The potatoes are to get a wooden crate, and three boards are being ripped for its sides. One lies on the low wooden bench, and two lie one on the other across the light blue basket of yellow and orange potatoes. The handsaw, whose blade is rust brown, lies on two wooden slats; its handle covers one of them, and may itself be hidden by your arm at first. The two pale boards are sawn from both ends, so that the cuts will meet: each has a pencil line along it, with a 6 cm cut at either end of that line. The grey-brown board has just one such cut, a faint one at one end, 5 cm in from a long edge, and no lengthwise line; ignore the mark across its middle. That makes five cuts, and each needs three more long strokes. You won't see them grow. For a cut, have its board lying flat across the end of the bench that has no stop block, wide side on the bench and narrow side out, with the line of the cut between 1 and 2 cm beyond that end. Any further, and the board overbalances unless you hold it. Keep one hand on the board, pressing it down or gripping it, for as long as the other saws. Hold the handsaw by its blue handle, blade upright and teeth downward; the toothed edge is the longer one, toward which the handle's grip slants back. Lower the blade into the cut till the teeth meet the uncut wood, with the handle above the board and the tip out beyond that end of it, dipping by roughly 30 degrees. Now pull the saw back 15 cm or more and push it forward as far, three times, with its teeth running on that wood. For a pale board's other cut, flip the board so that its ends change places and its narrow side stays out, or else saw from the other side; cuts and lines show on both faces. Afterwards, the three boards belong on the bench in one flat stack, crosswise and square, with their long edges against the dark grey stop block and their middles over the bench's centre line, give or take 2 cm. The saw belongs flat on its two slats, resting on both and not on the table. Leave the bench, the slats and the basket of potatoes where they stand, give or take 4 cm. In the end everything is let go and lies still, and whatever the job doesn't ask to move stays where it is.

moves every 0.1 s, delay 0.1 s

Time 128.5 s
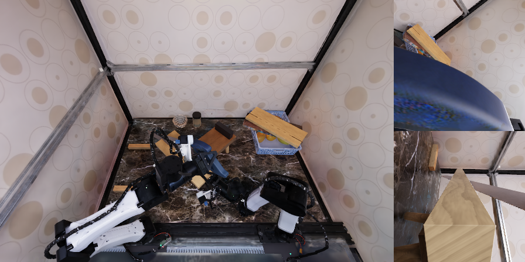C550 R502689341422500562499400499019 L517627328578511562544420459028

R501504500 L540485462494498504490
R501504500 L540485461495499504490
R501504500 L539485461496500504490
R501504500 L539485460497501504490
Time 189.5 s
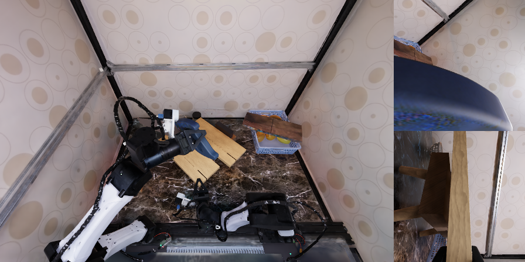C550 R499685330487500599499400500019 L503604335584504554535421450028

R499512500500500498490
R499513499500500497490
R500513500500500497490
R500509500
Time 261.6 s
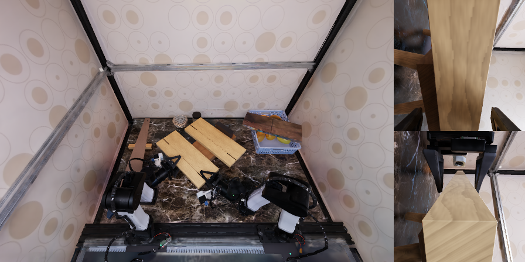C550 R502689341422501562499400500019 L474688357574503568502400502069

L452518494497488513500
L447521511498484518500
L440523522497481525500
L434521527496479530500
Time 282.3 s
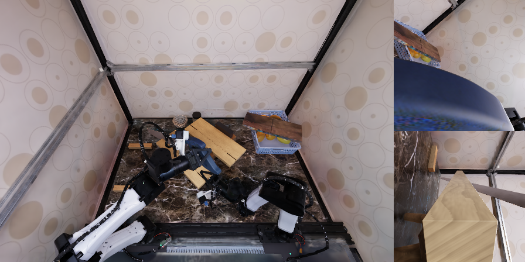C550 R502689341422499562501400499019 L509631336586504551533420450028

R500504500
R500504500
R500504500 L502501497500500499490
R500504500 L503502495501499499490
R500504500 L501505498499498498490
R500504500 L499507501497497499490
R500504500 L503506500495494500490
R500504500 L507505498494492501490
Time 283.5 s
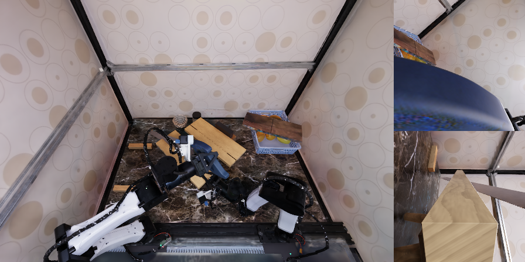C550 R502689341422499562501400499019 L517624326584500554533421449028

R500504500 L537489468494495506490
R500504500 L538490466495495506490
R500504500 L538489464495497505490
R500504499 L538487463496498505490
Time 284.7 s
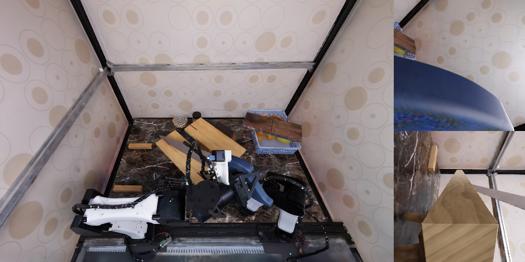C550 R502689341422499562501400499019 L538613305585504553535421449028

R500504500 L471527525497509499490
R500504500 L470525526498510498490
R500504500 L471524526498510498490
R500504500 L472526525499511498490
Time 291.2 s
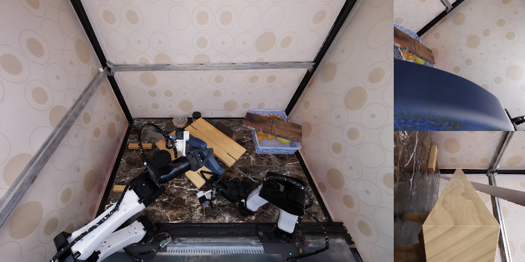C550 R502689341422499562501400499019 L511628333586500551530419449028

R500504499 L516484485492487495490
R500504499 L522479479491488495490
R500504499 L526478477490488496490
R500504499 L527480477490488497490
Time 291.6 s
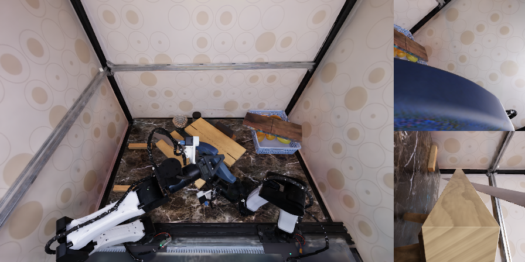C550 R502689341422499562501400499019 L522621320586500550530420448028

R500504499 L528481476490488497490
R500504499 L528481476491489497490
R500504499 L528480475491490496490
R500504499 L522482481491492495490
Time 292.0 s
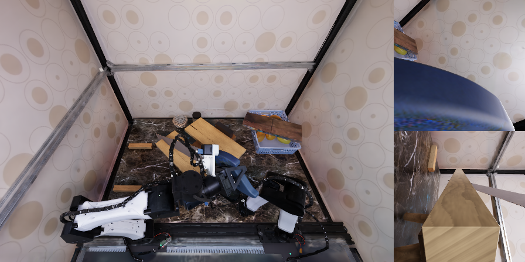C550 R502689341422499562501400499019 L536613306587503549532421448028

R500504499 L516484486491493495490
R500504499 L507490496492494494490
R500504500 L502493501492494494490
R500504499 L493500509492496494490
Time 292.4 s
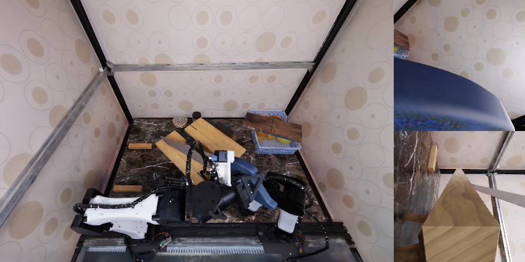C550 R502689341422499562501400499019 L542609300587503549532421448028

R500504499 L488503514493498493490
R500504500 L477510525493499493490
R500504499 L468517532493501492490
R500504499 L461518538494502491490
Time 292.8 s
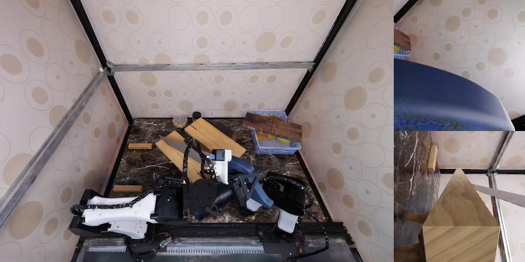C550 R502689341422499562501400499019 L537613305588503548532421448028

R500504500 L460517538494502491490
R500504499 L461517537495503491490
R500504499 L463519535496504491490
R500504499 L463521537497502492490
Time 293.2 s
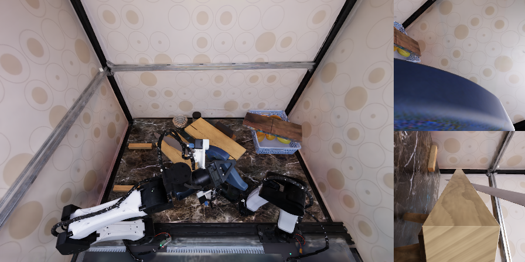C550 R502689341422499562501400499019 L521620321587500549529419449028

R500504500 L464521537498500493490
R500504500 L468517534497498494490
R500504499 L472515530497495494490
R500504499 L481508520498496495490
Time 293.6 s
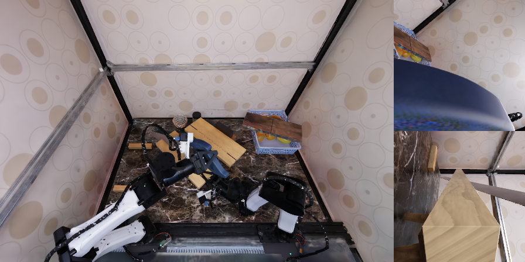C550 R502689341422499562501400499019 L512627332587501550529419450028

R500504500 L487504512498496495490
R500504500 L491504507499496497490
R500504499 L493506505500496499490
R500504499 L493509506500496501490
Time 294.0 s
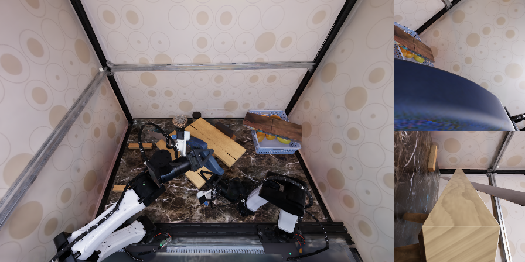C550 R502689341422499562501400499019 L511628333587501549529419449028

R500504500 L492511509499496503490
R500504500 L492509509499495502490
R500504499 L492506509500494501490
R500504499 L493503509500494499490
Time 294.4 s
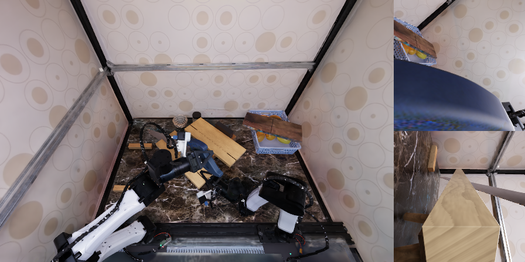C550 R502689341422499562501400499019 L511631332588505547531420449028

R500504500 L493501510500493499490
R500504499 L492501510500493498490
R500504499 L492500511500493498490
R500504499 L493500510500494498490
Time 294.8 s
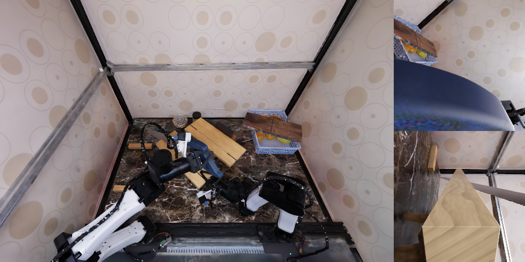C550 R502689341422499562501400499019 L511631332588505547532420449028

R500504500 L493500509500494498490
R500504500 L494500507500495498490
R500504499 L495500505499495499490
R500504499 L496500504499496499490
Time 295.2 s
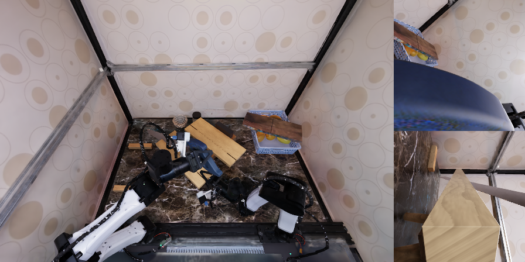C550 R502689341422499562501400499019 L510631334587503549532420448028

R500504500 L497501504498497500490
R500504500 L498501503
R500504499 L498502502
R500504499 L498502502
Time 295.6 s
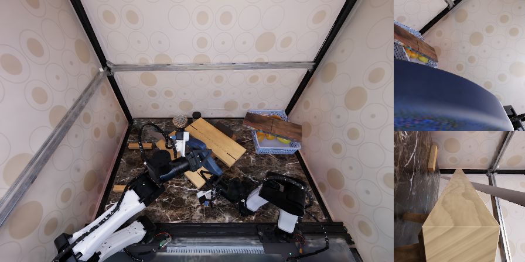C550 R502689341422499562501400499019 L509630334587502550532420449028

R500504500 L499503502
R500504500 L499503502
R500504499 L499503502
R500504499 L499503501
R500504500 L499503501
R500504500 L499503501
R500504499 L500503501
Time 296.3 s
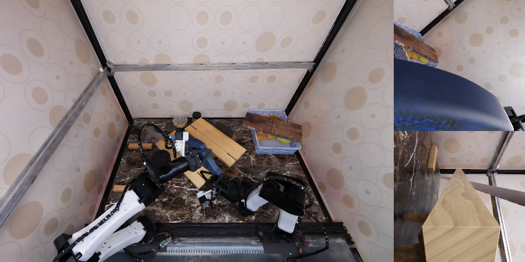C550 R502689341422499562501400499019 L509630334586502551532420449028

R500504499 L499498502
R500504500 L499494503499500502490
R500504499 L498488505
R500504499 L499483507500501503490
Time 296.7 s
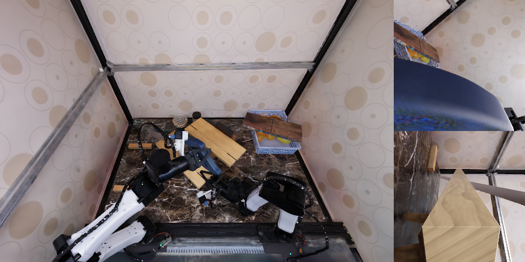C550 R502689341422499562501400499019 L508629335585505552534419452028

R500504499 L498475506501502503490
R500504499 L498467504502502503490
R500501499499500497490 L497457497505504501490
R500498499499500496490 L497454491507505500490
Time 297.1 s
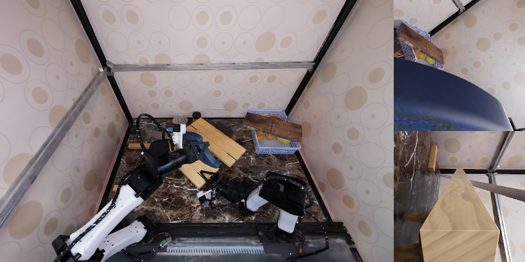C550 R502689341422499562501400499019 L506622339583510555538418458028

R500497500499500495490 L498459489507505499490
R500484500501500498490 L500460487508506499490
R500472500502500501490 L504457484510509498490
R500466500503500504490 L506456484512510497490
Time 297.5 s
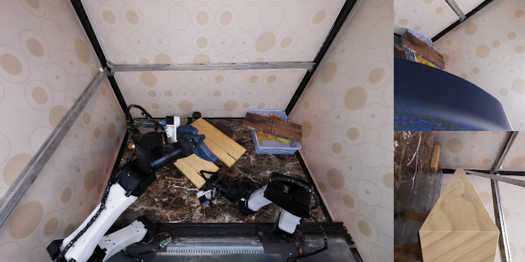C550 R502688341422503562496400500019 L502613338580512559541418461028

R500461500505500507490 L507456484513510495490
R499464500505500508490 L510466485513511496490
R499466501505500509490 L512475487512511497490
R499467500506500509490 L513480488511511497490
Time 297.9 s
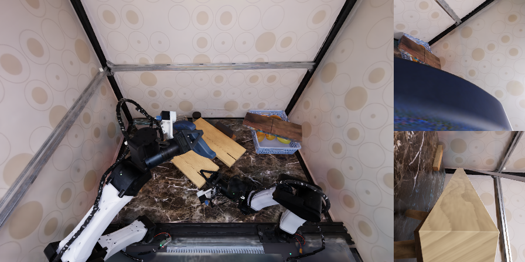C550 R502686341422506562493400501019 L500607337580509559540418459028

R499467501506500510490 L513480489511511497490
R499466501506500510490 L513479488511511497490
R499466501506500510490 L513478488512511497490
R499468501506500509490 L512477489512510496490
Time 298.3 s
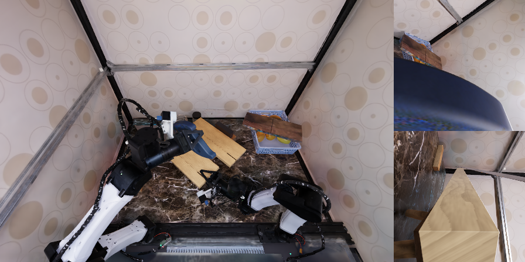C550 R502686341422506562493400502019 L501608338580511559541418460028

R499469501506500509490 L510477489511509496490
R499470501506500510490 L507476490510507495490
R499470501506500510490 L504480492508505495490
R499471501506501510490 L503485495506503496490
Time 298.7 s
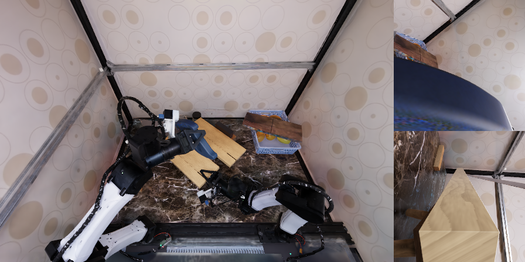C550 R502686341422507562492400502019 L503604336584506555537420452028

R499471501506501510490 L502491497504502497490
R499471501506500510490 L501496499
R499472501506500509490
R499472501505500509490 L499503500
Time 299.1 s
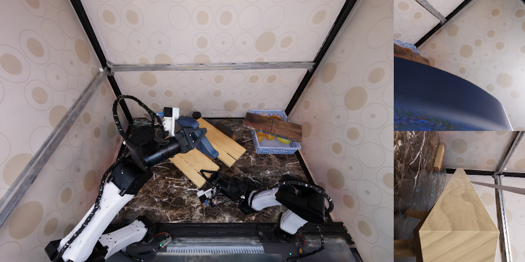C550 R502686341422507562492400502019 L503601335585501553533422448028

R499473501505500509490 L499504501
R498473501505500509490 L499504501
R498474501506500509490 L499504501
R498474501505500509490 L500504500
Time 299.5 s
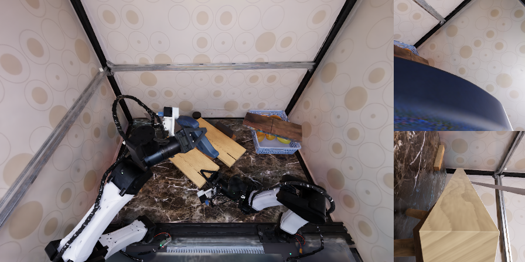C550 R502686341422507562492400502019 L503601335585501553533422448028

R498474501505500509490 L500504500
R498475501505500509490 L500504500
R499476501505500509490 L500504501
R499480501504500508490 L500503501
R500485500503500506490 L500502501
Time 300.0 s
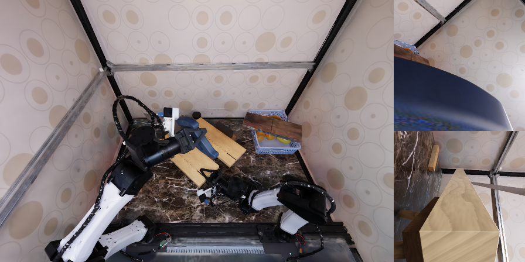C550 R502682341421502562497400499019 L503602335585501553534421448028

R500490500502500504490
R501493500502500503490
R501495500
R501495500
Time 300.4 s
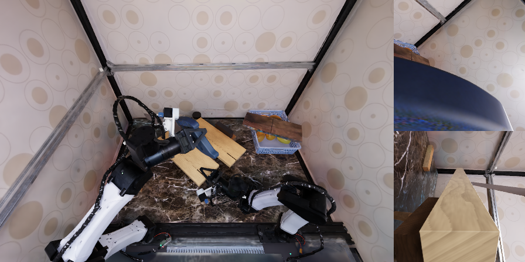C550 R502681341421501562498400499019 L503602335585501553534421448028

R501495500
R501495500
R501495500
R501496500
R501496500
R501495500
R501495500
R501495500
R508497498500499501490
R515499495499497500490
R529502492497496499490
R540504491495496498490
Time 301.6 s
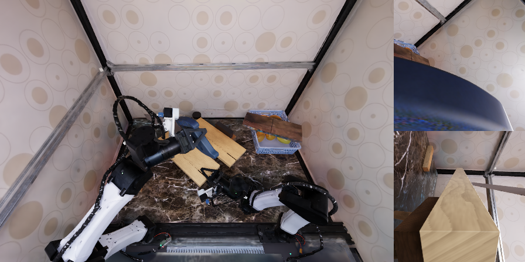C550 R505680340420501560498400499019 L503602335585501553533421448028

R536506493495497498490
R535504493495495499490
R535503491496493499490
R533504489496491499490
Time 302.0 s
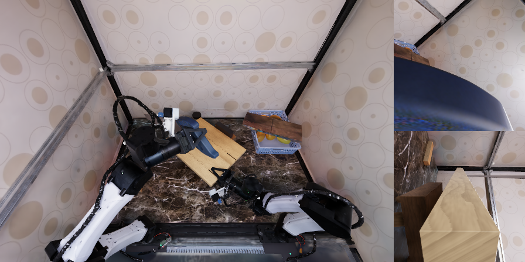C550 R518678340420501560499400501019 L503602335585501553533421448028

R533502494498492500490
R532500501499493501490
R532502504499493500490
R532507509498495499490
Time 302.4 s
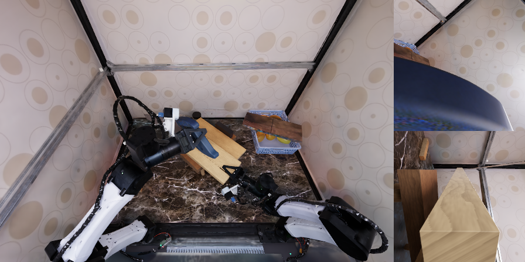C550 R531675342420496559503400498019 L503602335585502553534421448028

R530510513497496499490
R527514514496497498490
R526515515496498499490
R524513516496499499490
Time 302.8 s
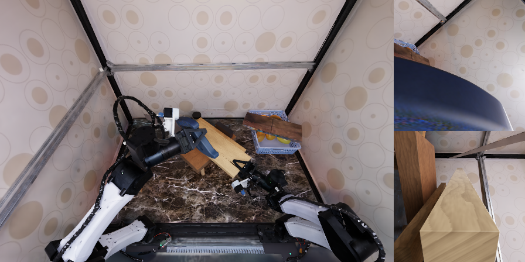C550 R543676350422498563502400499019 L503602335585502553534421448028

R516508511
R512503509499498500490
R508500508501498501490
R507500508
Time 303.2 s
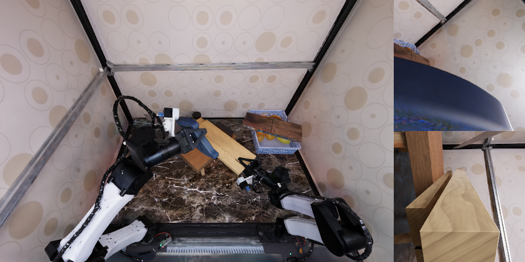C550 R549679354423499564502400501019 L503602335585502553534421448028

R506502509
R506504510500499500490
R506506509499500500490
R505508508499500499490
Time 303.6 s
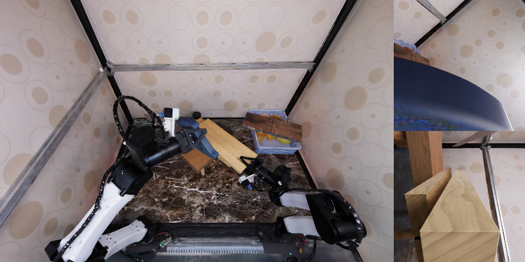C550 R551679356423498564502400500019 L503602335585502553534421448028

R504511506
R502513504499500498490
R501514503498500497490
R501514503498500497490
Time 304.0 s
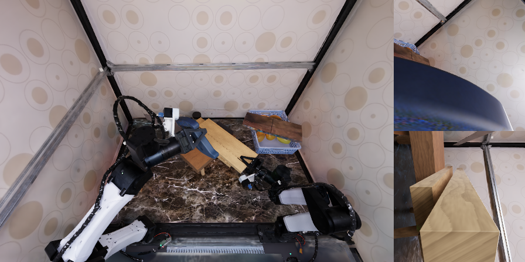C550 R552681357423498564502400499019 L503602335585502553534421448028

R501516502497500497490
R501516502496500498490
R502515501495500498490
R502512501496500498490
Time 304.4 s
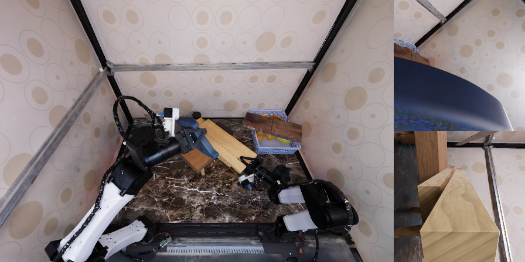C550 R552683357423499564501400499019 L503602335585502553534421448028

R502511501496500498490
R502511501496500499490
R502511501496500499490
R501511501496501499490
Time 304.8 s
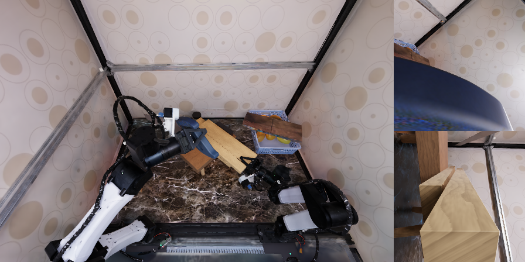C550 R552683357423499564500400500019 L503602335585502553534421448028

R501509501497501499490
R501506500
R500506500
R500506500
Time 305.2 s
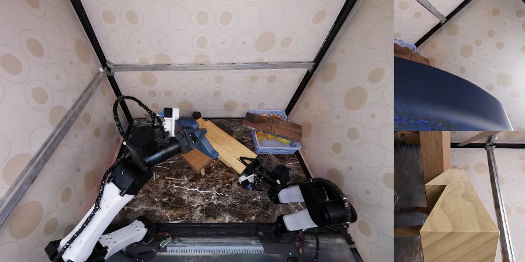C550 R552684357423500564500400500019 L503602335585502553534421448028

R500505500
R500505499
R500505499
R500505499
R500505500
R501505500
R501505500
R501505499
R500504500
R500503500
R500503500497500500540
R501503500497500500540
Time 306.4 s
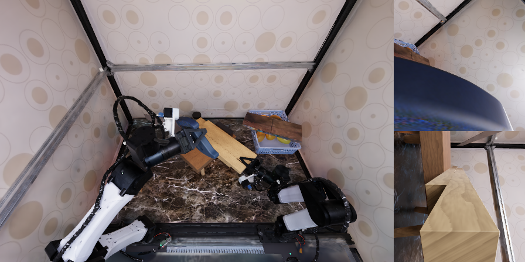C550 R552683357423500564500400499028 L503602335585502553534421448028

R500504500497500500532
R499514499491499500500
R499520499488499500500
R499521499488499500500
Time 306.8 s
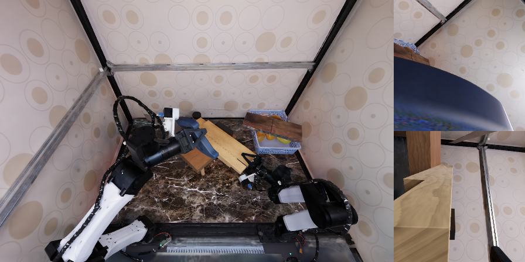C550 R552679358424494564500400491059 L503602335585502553534421448028

R499520499488499500500
R499518499489499500500
R499516499490499500500
R499512498493499500500
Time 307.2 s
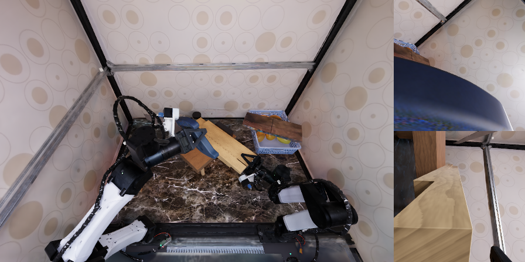C550 R552682358424499565499400497059 L503602335585502553534421448028

R499508498496499500500
R499504498
R499502499
R499502486498492500500
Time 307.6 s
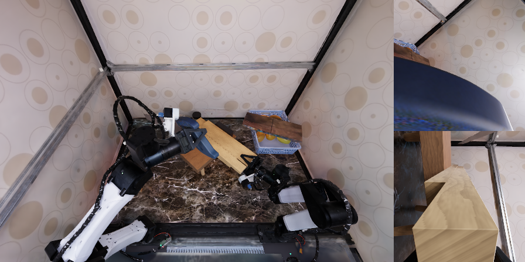C550 R552684358424501565499400501059 L503602335585502553534421448028

R498503473498485500500
R504501467499484500500
R507498467500485500500
R509496472501488500500
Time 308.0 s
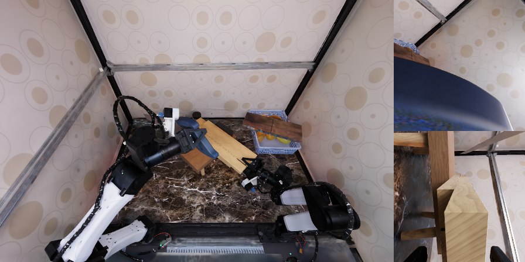C550 R555685352418502557500400504059 L503602335585502553534421448028

R505497478501490500500
R504500482501492500500
R504500485501494500500
R506499487501496500500
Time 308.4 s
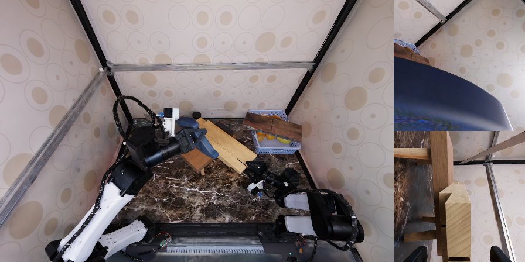C550 R557685347414502552500400504059 L503602335585502553534421448028

R506497488502496499500
R505497490502497499500
R505498492
R506500494502499499500
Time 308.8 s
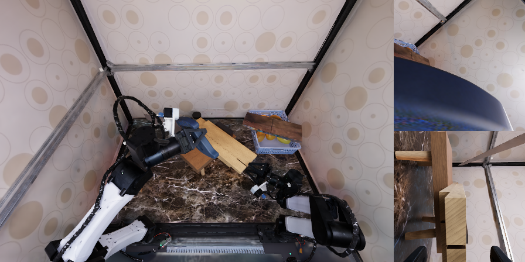C550 R560683345414501551501400503059 L503602335585502553534421448028

R505500495
R503500495
R501499496
R500499496
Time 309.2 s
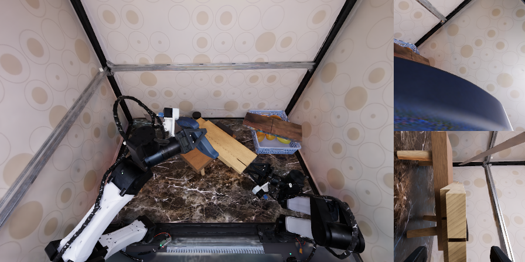C550 R561683345414501551501400503059 L503602335585502553534421448028

R500499497
R500499497502500499460
R500500498502500499460
R500500499501500499460
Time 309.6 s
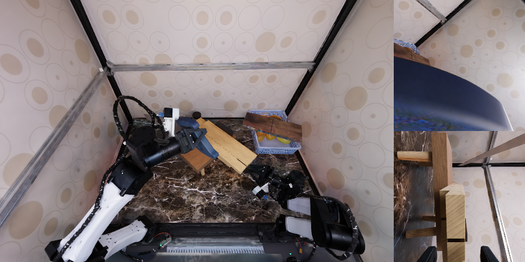C550 R561683344414501551500400502020 L503602335585502553534421448028

R500501500501500500480
R500500500500500500495
hold
hold
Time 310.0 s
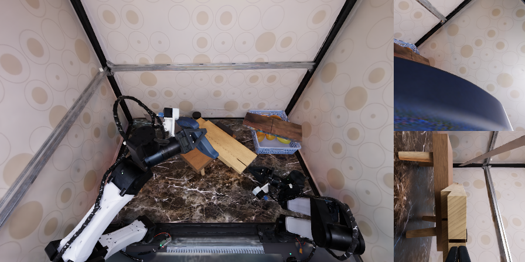C550 R561683344414501550500400501000 L503602335585502553534421448028

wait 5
R499499508500504500500
R498499515501508500500
R495499519501509500500
R493498520501509500500
